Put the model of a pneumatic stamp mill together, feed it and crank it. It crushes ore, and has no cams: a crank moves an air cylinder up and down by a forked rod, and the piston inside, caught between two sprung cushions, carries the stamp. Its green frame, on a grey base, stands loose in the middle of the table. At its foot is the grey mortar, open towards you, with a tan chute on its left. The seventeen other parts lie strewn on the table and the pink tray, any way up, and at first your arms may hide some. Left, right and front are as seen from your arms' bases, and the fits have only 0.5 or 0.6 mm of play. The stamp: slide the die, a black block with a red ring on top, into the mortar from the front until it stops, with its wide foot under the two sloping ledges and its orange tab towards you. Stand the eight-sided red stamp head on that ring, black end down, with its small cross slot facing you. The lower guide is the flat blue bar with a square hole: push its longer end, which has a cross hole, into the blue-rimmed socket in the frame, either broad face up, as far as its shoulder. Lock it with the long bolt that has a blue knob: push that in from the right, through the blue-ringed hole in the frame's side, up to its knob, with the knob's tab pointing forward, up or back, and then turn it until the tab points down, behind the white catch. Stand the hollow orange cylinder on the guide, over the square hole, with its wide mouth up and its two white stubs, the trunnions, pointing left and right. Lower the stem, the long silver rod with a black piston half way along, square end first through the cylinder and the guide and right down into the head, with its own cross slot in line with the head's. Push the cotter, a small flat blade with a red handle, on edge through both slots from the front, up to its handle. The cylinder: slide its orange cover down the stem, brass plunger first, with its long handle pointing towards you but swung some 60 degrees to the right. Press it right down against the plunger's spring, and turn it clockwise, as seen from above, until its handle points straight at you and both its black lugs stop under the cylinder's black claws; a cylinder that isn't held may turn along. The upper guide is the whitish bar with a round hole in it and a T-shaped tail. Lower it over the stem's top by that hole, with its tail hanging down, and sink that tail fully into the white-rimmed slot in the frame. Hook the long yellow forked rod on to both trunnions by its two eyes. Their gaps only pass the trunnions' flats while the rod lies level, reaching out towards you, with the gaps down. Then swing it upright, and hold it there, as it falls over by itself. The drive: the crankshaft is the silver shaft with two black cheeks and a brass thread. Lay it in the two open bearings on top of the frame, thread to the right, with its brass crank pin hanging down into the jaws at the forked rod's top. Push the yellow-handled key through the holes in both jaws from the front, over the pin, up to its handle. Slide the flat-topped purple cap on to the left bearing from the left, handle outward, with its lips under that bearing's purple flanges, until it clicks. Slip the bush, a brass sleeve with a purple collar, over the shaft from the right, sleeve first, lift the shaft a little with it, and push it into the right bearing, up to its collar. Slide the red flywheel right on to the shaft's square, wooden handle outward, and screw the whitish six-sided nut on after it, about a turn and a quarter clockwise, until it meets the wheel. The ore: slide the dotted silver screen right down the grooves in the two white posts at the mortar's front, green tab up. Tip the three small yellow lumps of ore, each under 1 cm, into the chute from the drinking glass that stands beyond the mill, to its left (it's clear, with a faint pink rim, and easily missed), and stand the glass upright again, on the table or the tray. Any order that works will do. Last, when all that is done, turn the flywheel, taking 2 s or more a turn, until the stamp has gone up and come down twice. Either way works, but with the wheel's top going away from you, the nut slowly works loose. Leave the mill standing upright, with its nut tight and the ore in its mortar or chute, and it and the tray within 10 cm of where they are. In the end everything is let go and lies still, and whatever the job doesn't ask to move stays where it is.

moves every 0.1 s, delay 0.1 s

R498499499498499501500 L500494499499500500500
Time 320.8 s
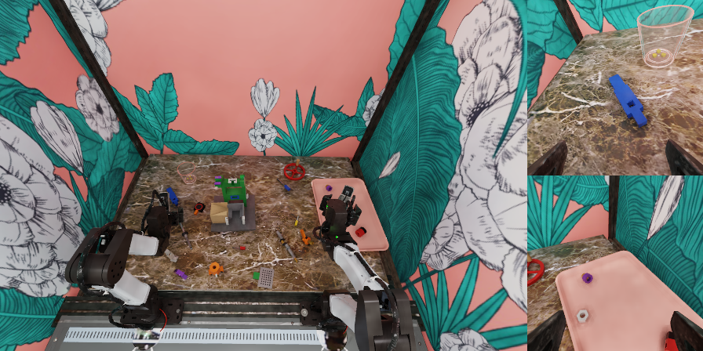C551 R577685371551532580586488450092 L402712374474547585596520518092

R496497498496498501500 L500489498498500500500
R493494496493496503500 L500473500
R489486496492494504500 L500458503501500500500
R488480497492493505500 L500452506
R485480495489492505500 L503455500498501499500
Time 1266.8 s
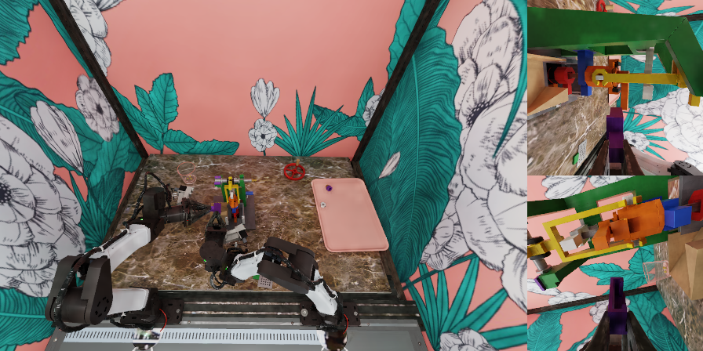C551 R461684355489503599481598495016 L450683358592524531525403503013

R500499500500500500513
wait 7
R500494494501500502500 L496490504501501498490
R501488487501500504500 L492481507501502496490
R502488480501500505500 L483471512500502492490
R502488473501499505500 L476462516499503489490
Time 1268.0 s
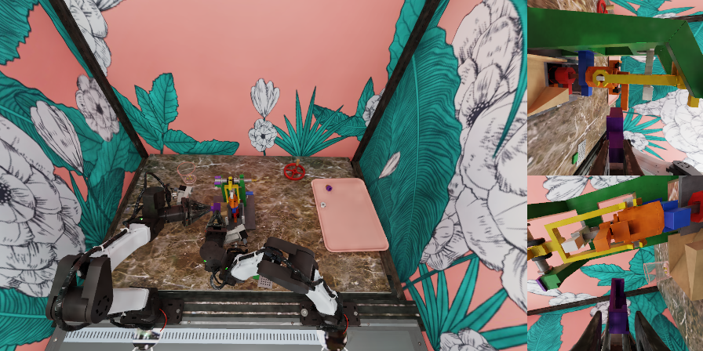C551 R461684354490503599481598495030 L449682359592524531523403504013

R501485473501499501500 L475458517503504489490
R501482477500500497500 L478457515506506489490
R500482481500500492500 L481456514509506489490
R501486487500500492500 L487465508507506492490
R498479487500500487500 L485464509507506492490
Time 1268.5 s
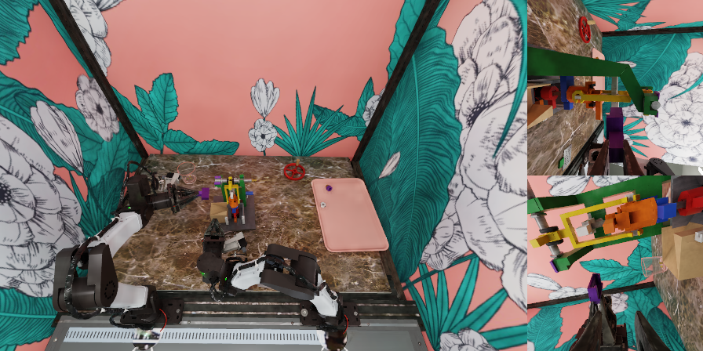C551 R460683345489504599484599494030 L438671367594512532512401501013

R494472486500499482500 L482461509506506492490
R493463484500498478500 L480462511505505492490
R492456483500497476500 L481464510505505492490
R494459486500496474500 L497478506502503494490
R494465488500495471500 L511492503499501495490
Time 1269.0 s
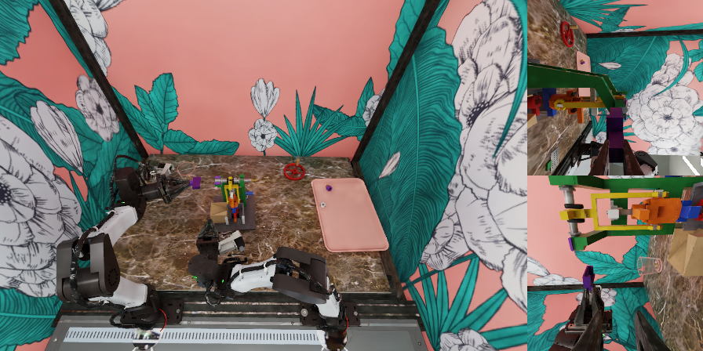C551 R457674340488506599506600494030 L432662372595502530502400499013

R496471496500495469500 L518495498
R497473502499495469500 L520496496500500498490
R495473505499493469500 L513493499
R495472507499492470500 L508492501503497500490
R496474509499492471500 L504493501502496500490
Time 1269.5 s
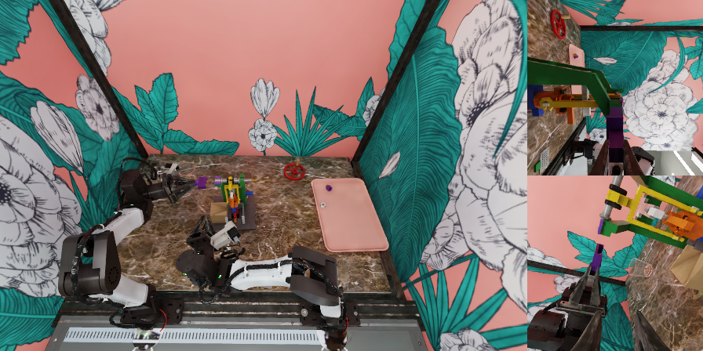C551 R453665339485512598541591495030 L438662371596499526499400501013

R498475511499492471500 L501494501502497500490
R499475511498491472500 L499494500502497500490
R500474511498490473500 L499494500503498500490
R502473510498489473500 L499494500502498501490
R503473509498489474500 L499495500
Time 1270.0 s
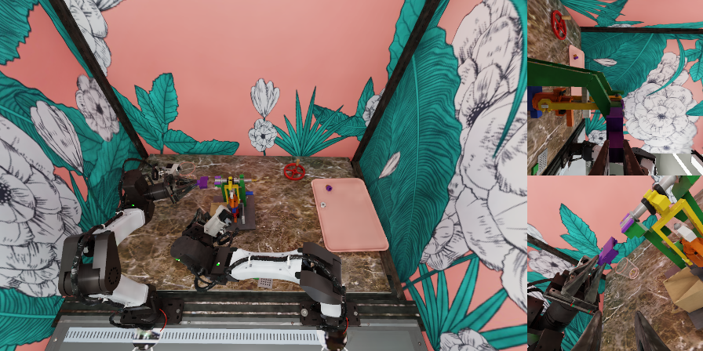C551 R450661344482520596570571499030 L439662372596499528498400502013

R505473508498489474500 L499494500
R507473507498489474500 L499493500
R510473506498488475500 L498492500
R512472505498488475500 L498491500502498500490
R513473505498487477500 L498491500
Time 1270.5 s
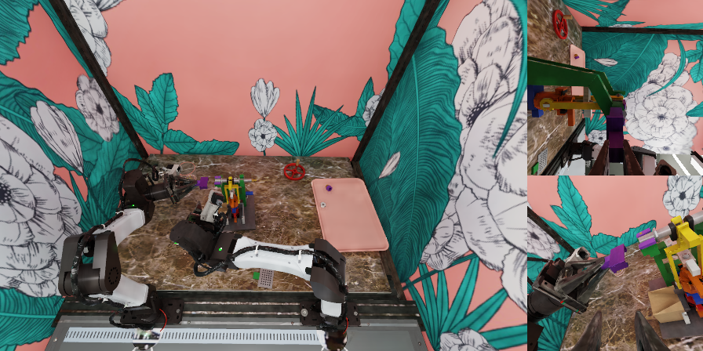C551 R450657347479529593590544507030 L439663372596499528498400503013

R513473505498486477500 L498491501
R513478506497485478500 L497490501
R512480507496484479500 L497489501503499501490
R510485508495482481500 L497489501503499501490
R508489508495480482500 L497488501504499501490
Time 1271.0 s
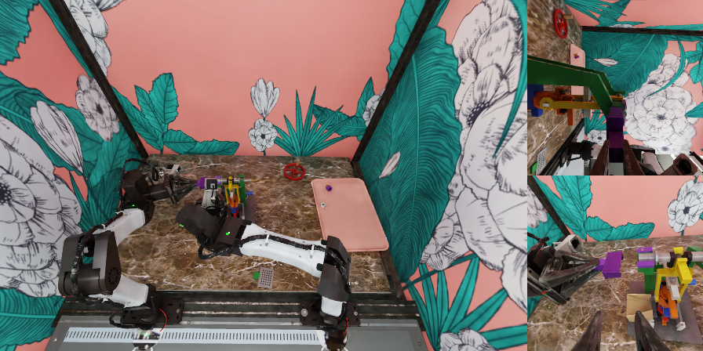C551 R452655351475541588597515520030 L439663372596499528498400505013

R505491507495479485500 L497486502505499501490
R503490505495480489500 L497485502505499501490
R500486502497483494500 L497485502505499501490
R499485501498485496500 L498486502505499501490
R499485501498486498500 L498487501505499501490
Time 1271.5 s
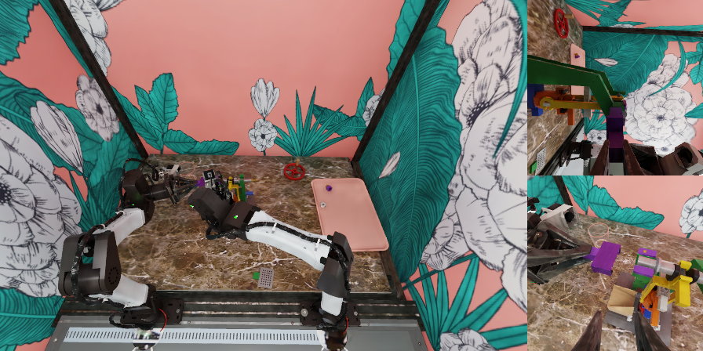C551 R454660355469554578592496539030 L439663372596500528498400505013

R499483502499488499500 L498487501505499501490
R499482503499489501500 L498487501505499501490
R499482502499489501500 L498487501505499501490
R498482501500491502500 L498487501505499501490
R498482501500493503500 L498488501505500501490
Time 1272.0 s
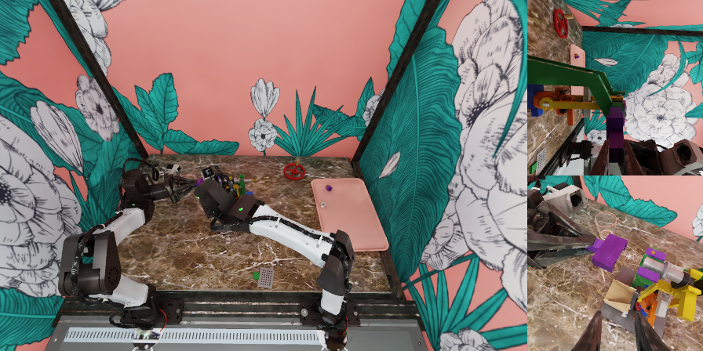C551 R455662356463560571586492551030 L439662372596500528498400505013

R498481500501495504500 L498490500504500500490
R498480500501497505500 L498494500
R498480500502498505500 L498497500
R499479500502499506500 L499498500
R499479501502499506500 L499498499
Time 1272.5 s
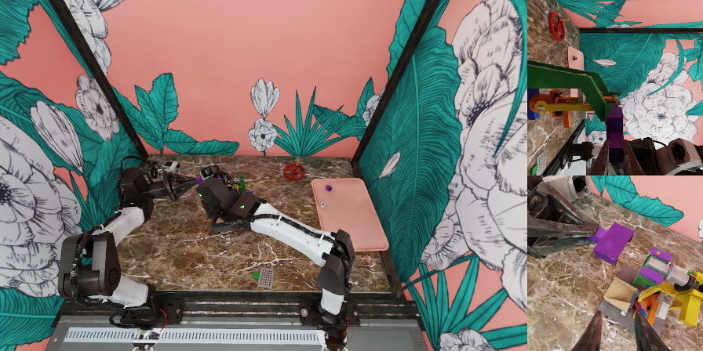C551 R455662355461561569583491555030 L438660372596499528499400501013

R499479501502500506500 L499499499
R499479501502500506500 L499499499
R499479501502500506500
R499479501502500506500
R499479501502500506500
R499479501502500506500
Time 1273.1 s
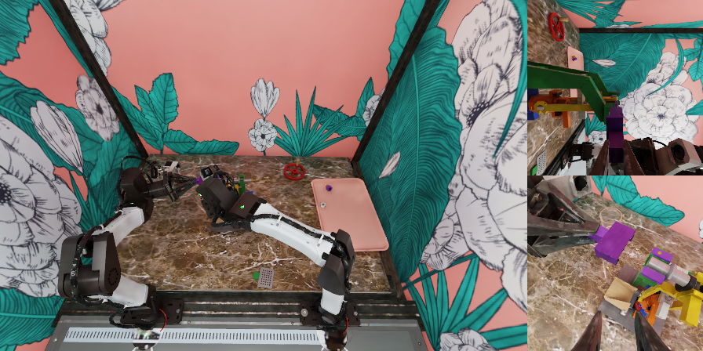C551 R455662355461561568582490556030 L438660372596499528499400501013

R499479501502500506500
R500481501502500506500
R500485501501500504500
R501489500501500503500
R501490500501500503500
